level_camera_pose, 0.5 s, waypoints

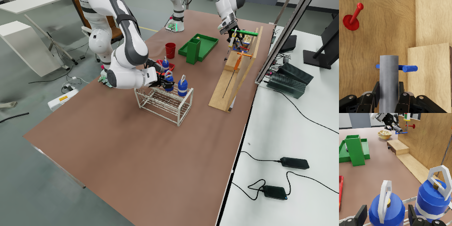R -9 546 640, 65 51 56, 66 -1 -76, 73. L 539 568 1071, 52 69 -50, -64 70 31, 33. Camera 757, -1 80 59, 100 1 0
R498636410565551556566499424073 L635642518552569450436570531033

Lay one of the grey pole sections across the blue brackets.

R490626402565553554563503422079 L634636518551570450436570531000
